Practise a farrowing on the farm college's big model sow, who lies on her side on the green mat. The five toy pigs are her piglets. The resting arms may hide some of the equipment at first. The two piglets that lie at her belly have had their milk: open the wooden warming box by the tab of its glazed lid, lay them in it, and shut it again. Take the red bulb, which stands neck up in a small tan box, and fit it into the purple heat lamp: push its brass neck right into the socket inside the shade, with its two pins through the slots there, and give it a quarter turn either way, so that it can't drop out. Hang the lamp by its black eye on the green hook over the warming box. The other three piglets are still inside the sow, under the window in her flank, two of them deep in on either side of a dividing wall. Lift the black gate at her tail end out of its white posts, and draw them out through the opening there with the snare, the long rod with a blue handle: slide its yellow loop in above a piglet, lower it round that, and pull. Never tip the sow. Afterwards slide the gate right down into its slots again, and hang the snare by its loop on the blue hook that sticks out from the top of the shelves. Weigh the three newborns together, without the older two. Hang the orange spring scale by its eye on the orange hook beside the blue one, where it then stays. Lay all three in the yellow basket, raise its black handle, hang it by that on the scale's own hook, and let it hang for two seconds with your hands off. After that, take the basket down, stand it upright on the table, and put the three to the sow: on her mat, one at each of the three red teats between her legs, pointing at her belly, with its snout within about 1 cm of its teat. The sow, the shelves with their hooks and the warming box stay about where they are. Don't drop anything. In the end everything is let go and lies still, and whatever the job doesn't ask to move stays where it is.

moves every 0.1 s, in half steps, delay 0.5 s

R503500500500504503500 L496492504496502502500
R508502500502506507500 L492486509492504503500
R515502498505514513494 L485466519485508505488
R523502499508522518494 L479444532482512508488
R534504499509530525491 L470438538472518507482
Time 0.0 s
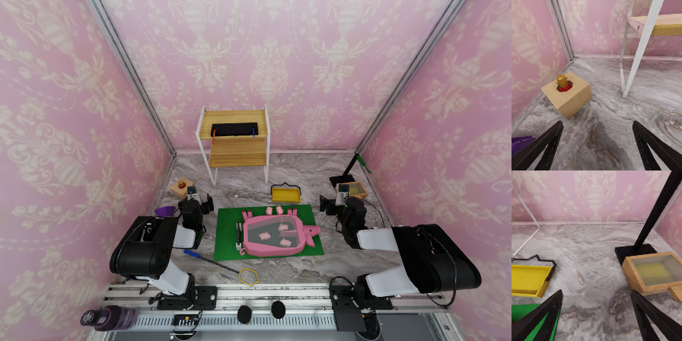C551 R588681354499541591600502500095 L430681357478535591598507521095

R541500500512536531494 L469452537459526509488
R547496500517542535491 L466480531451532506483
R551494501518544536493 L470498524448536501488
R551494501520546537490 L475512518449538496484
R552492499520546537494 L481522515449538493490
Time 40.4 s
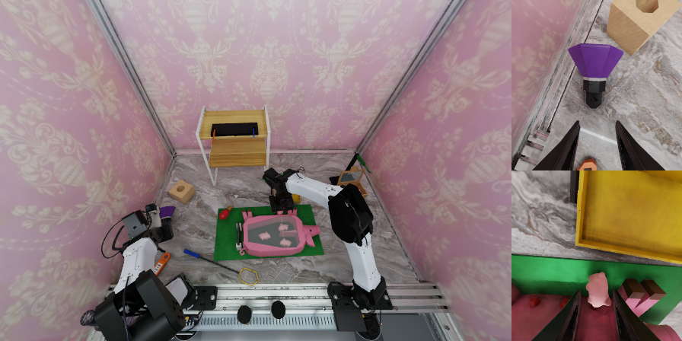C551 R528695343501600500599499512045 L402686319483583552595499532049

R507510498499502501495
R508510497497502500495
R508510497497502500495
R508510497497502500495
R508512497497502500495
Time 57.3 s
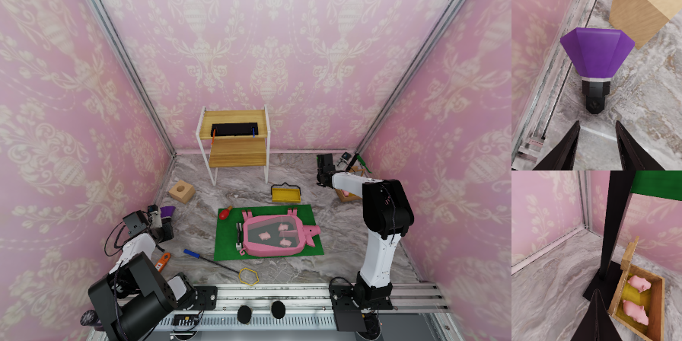C551 R609676387569548554561500421000 L400693320486586550595498530049

R516506436 L497502521506504503491
R512518446 L499498518506504503491
R508514461 L499494516506504503482
R506510476506500500500 L501494514506504503482
R504502484508500500500 L502496513504504501482
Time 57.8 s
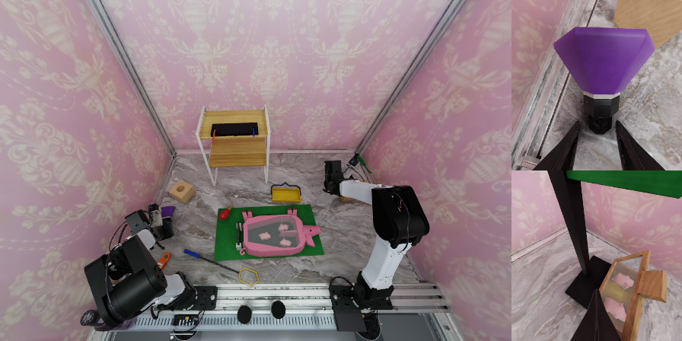C551 R613677376568549554563498422000 L398698324486585551596499529049

R502502489508500500500 L502496513504502501482
R502502489507500501500 L502496513503502503491
R503496491506500500500 L502496513503504503491
R503500494 L500496511503502503491
R504502493 L497496509
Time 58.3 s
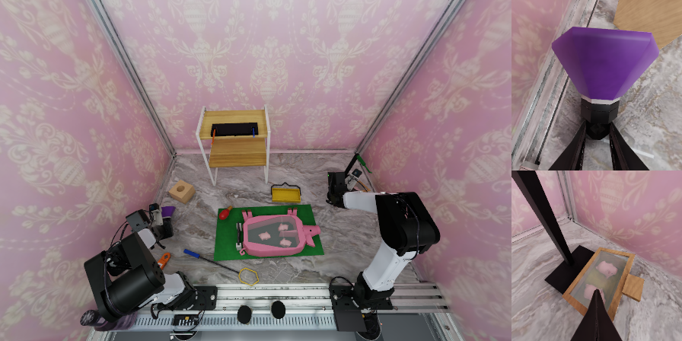C551 R615683366569550553562497422000 L397698325485584552596499529030

R503508491 L497496509
R504512490 L497496509
R503510491 L497496509
R503508494 L497496509
R501506496 L497496509
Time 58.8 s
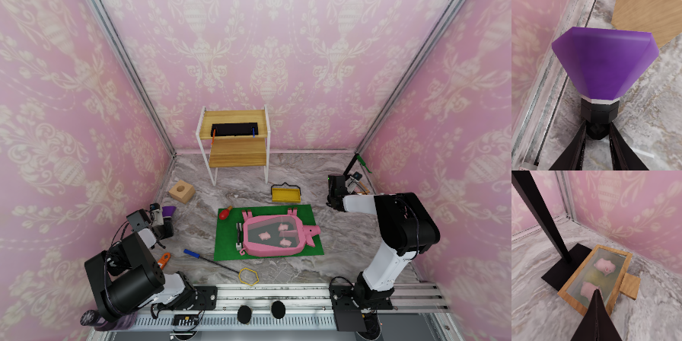C551 R615684365569549554562498422000 L398698326486584552596499528030

R503506494 L497496509
R503508494 L497496506
R503508494 L497498503
R503508494 L497498503
R501508493
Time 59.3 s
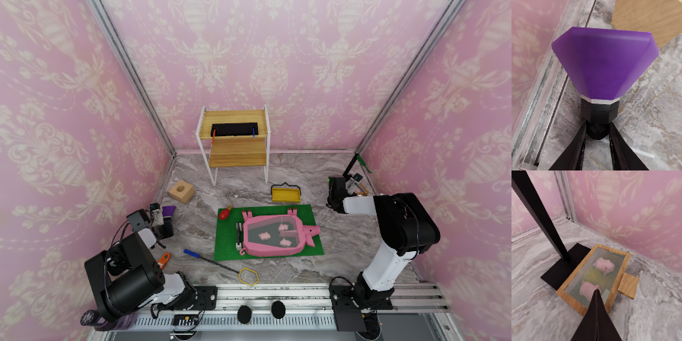C551 R615685364569548555562500422000 L398698326486584552596499528030

R501508493
R501508496
R501506496
R501506496
R501506496
R503512494
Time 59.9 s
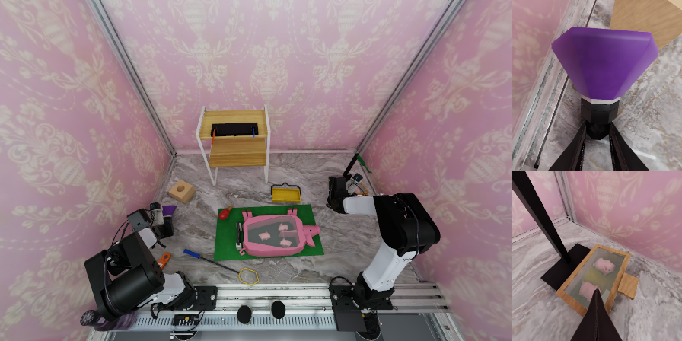C551 R615685364569548555562500422000 L398698327486583553596499527030

R501520493
R494506489
R488490486
R475460480500498500500
R466434472501498499500
R468436476
R458444480503488494514 L500484500
R451460482501476490508 L500470500
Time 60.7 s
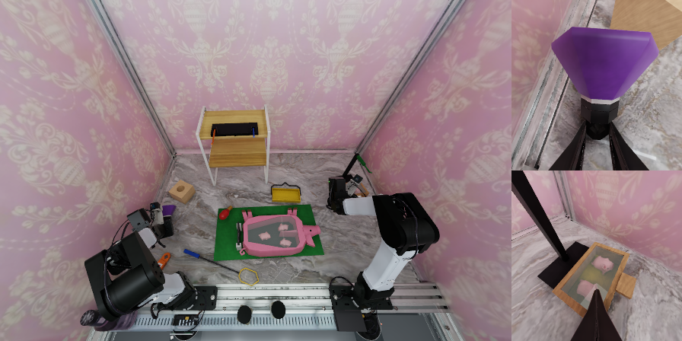C551 R615686363569548554562500422000 L397698327485583553596500527030

R436464484502464486508 L504442498
R428454496506456484500 L508418494500500497490
R445458509510464490500 L511434491
R444458513511464491505 L536448487491500486490
R441458514512460490505 L564464481485500475490
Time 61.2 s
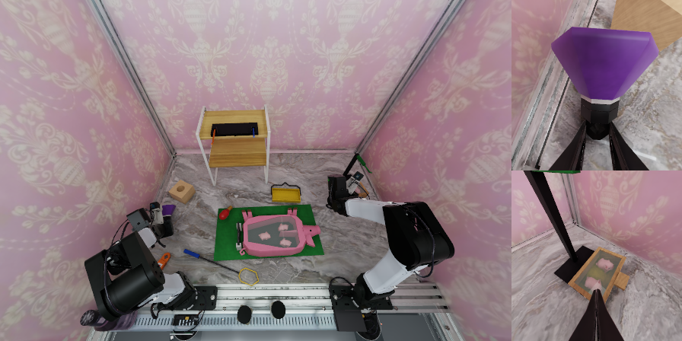C551 R610677361566547558566501425006 L397697327485583553596500527030

R442462509511462491500 L567472480483500474490
R441460511511462491506 L574468482483496471490
R441456514512462492506 L583474481482494467490
R435458511512460492500 L598478482479494461490
R434458510512458492506 L601476479479494461490
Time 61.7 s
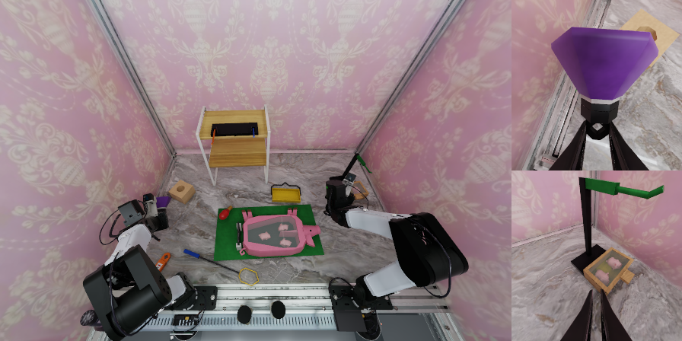C551 R601673358556542571580495440013 L397684330485582555596500527030

R432458508512458492506 L601472479477492460490
R432458508512458492500 L601470479479492458490
R431458507514458491506 L601470479479492458490
R432458505514458491506 L602474478477492457490
R432458503514458491500 L601476476476492456490
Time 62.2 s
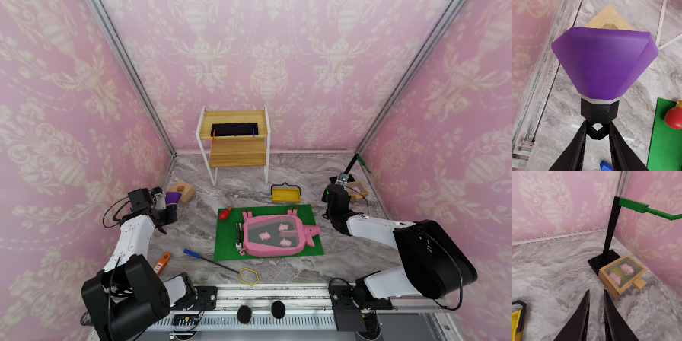C551 R592669359542537583590492458021 L411677331499588548595487527030

R432456500514458491506 L602476478476492456490
R431456498515456492506 L601478479473492456490
R432458497515456492500 L601476479473492456490
R432460494517456491506 L600474481473492456490
R429460491517456491506 L600474481473492456490
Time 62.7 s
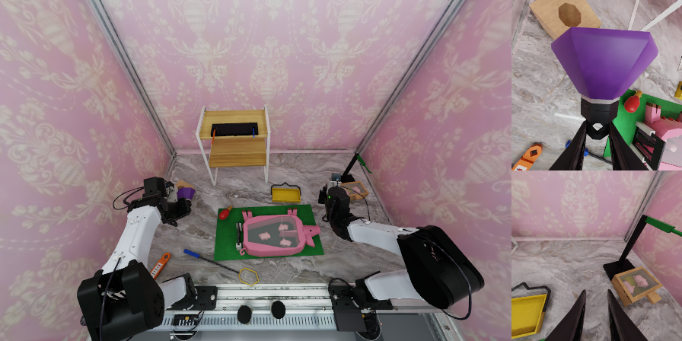C551 R583666360525532592597487479031 L429671332516590541591471530030

R427460490517456491500 L600472481473492459490
R430458487518456492500 L598472482473492459490
R432458486521458492500 L597470484473492459490
R431460483521458492500 L594468484473494459490
R430460479521456492505 L594468486473494459490
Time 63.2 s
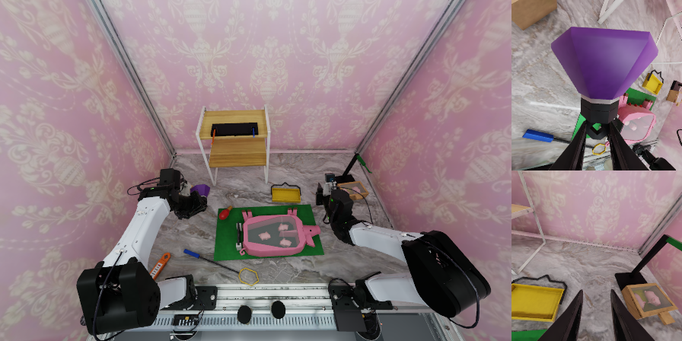C551 R574662360506527596598481499040 L447665333535588533582455536030

R431460477522456493505 L596466488474494457490
R433460476522456493500 L593464491476494458490
R431460472525454493500 L593462494477494457490
R427460467527452492500 L592460498479494458490
R434464469524458492500 L581464498482496464490
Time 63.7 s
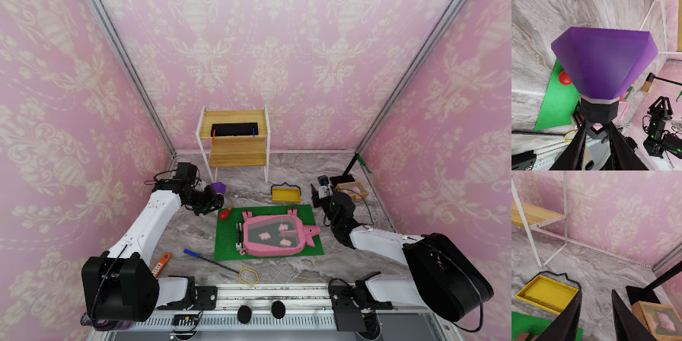C551 R565659358486521597595474519043 L466660333552582524569443544030

R429466464524454492505 L582462500482496464490
R425468460527450492505 L584458501482496461490
R439474466522460493500 L565466500485498469490
R435478461524456492500 L562466500485498469490
R430476457525452491500 L564466502485498469490
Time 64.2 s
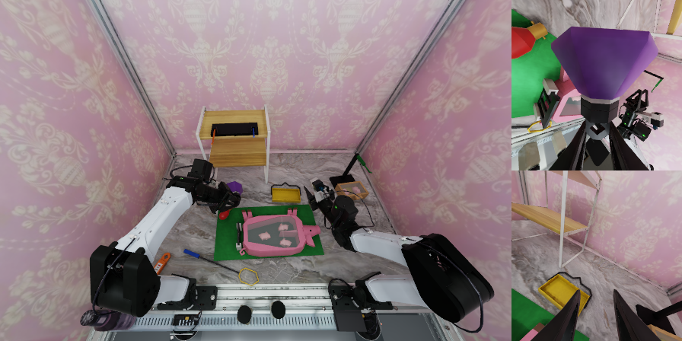C551 R556656355466514593587467537046 L483655333568571517555435553030

R423476451526446489505 L567466502486498468490
R419476446528444488505 L566468499486500468490
R422476446528446488500 L555472499488500472490
R424474449528448488500 L547482497486500476490
R430472455528450490500 L535492494487500482490
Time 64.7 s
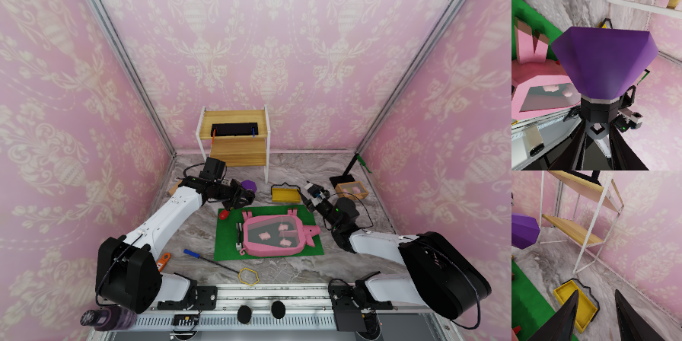C551 R547653351447507585575457551051 L497650334579560514542432560030

R433468457527454492500 L527498492488502486490
R440468461525458493505 L515502492490502490490
R445472462522462493505 L508506491493504493490
R458476472517470497500 L502508489493504496490
R462482476514474497500 L501510487494504497490
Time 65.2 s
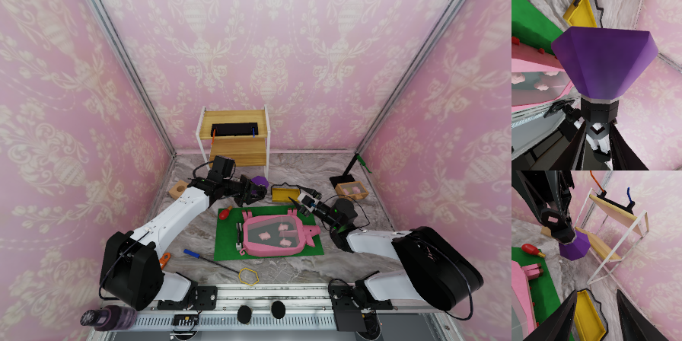C551 R536653343426503567555445563055 L508644336587548514530429563030

R467484477511476497500 L502512486494504497490
R467482480511478497500 L501512487494506497490
R467484480510478498500 L499512486494506497490
R468488479508478497500 L499512486494506497490
R471492481506480497500 L499512486496506499490
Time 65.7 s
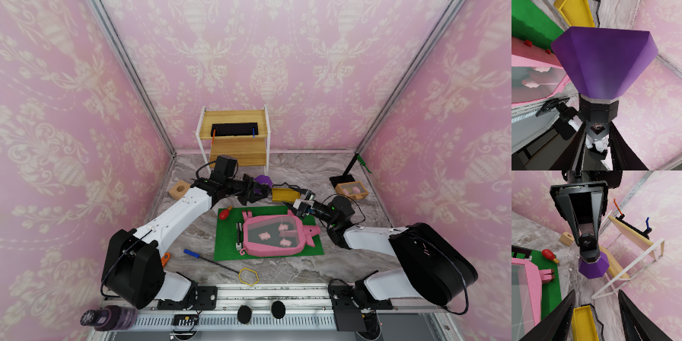C551 R529650339415501552540436566060 L510643336588545514526429565030

R472492483506482497500 L499512486496506499490
R477492487504486498500 L499512486496504499490
R481496488501488499500 L499512486496504499490
R484496491501490499500 L499512486496504499490
R486494492500492500500 L498512487496504499490
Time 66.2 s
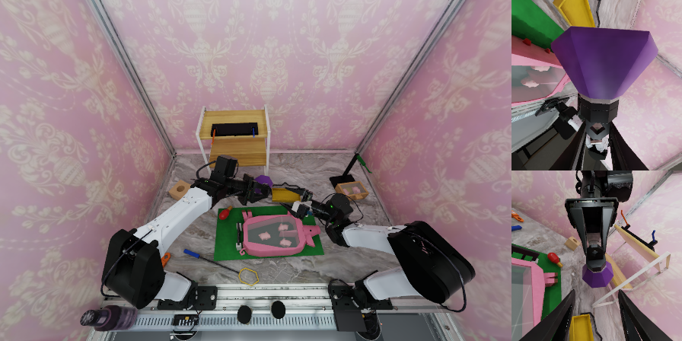C551 R525648337410499544532432566060 L511643336588545513526429566030

R486494492500492500500 L498512487496504499490
R487494493500492500500 L500508489496504499490
R487494493500492500500 L500504489497504497490
R487494493500492500500 L500504489497504497490
R486494495500494500500 L500504489497504497490
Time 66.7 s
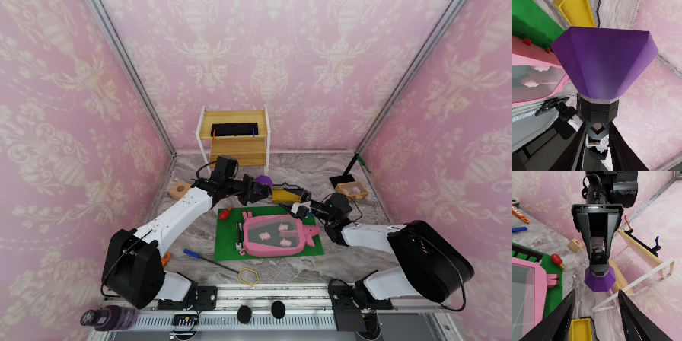C551 R524648335409500541529430565060 L511643336588545513526429566030

R486494495500494500500 L500504489
R488494495 L500504489
R490498496 L500502492
R491496495 L500498494
R491496495 L498496496
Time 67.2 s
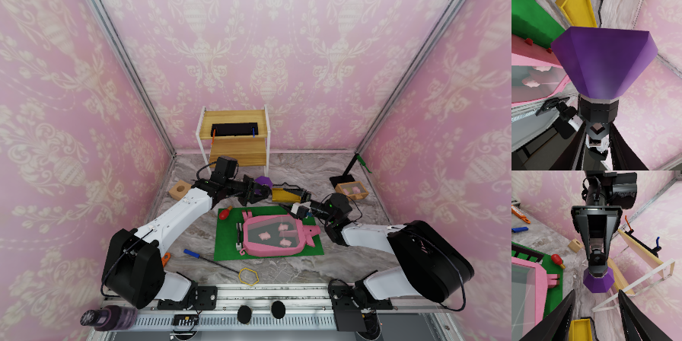C551 R524648335408500540529430565060 L511644336588545513526430566030

R491496495 L500498497
R491496495 L500498497
R491496495
R491496495
R491496495 L498498496
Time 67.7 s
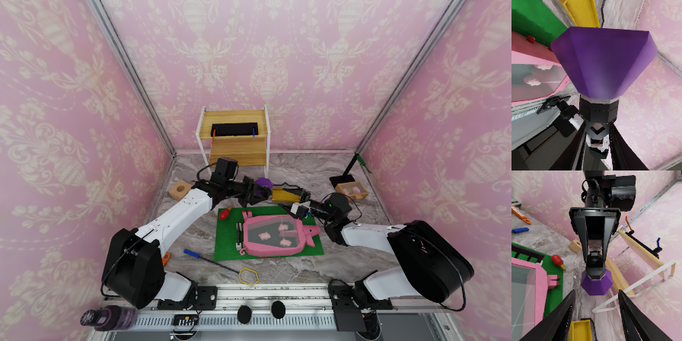C551 R523648335408500539528430566060 L511645335589544511526431567030

R491496495
R493496496
R496496499
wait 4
R488502508501500501500
R476506514504498501500
R464508521506498503500
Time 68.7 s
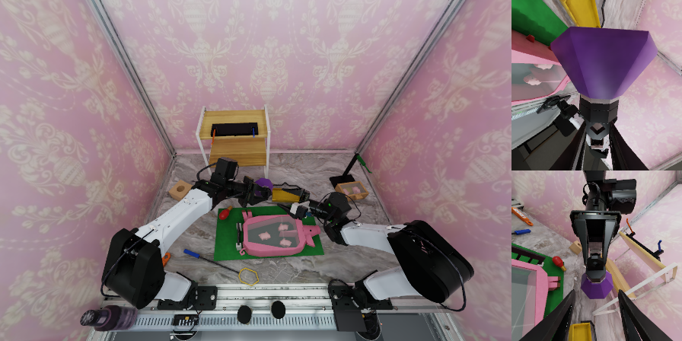C551 R522647335407500538527430566060 L511645335589544511526431567030

R460504526509500503500
R463496525511502502500
R466490525513504504500
R481488521510506504500
R484490518507506504500
R485492516506506503500
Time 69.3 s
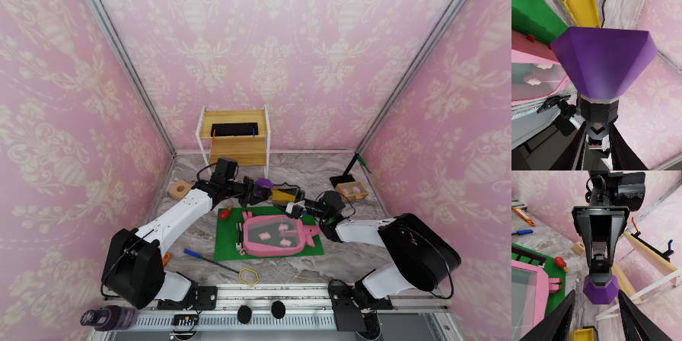C551 R518650336406501534524431568060 L511645334589544511526431567030

R482492516506506503500
R484494515504506501500
R486496515503506503500
R489496515501506501500
R488500516501506501500
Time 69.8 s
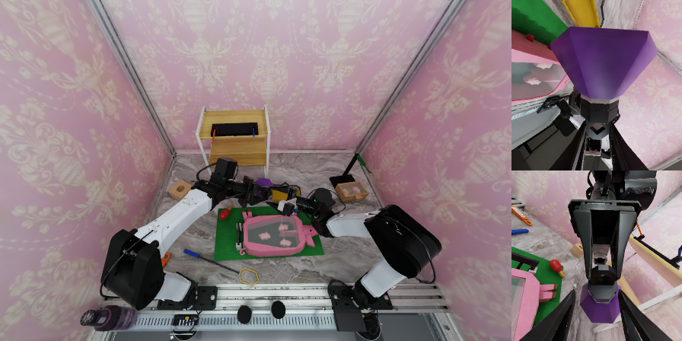C551 R511650339406499533524428566060 L511644334589544511526430567030

R488498513501506501500
R492502512500506500500
R498502511500506500500
R502504510500506500491
R502504510500506500491
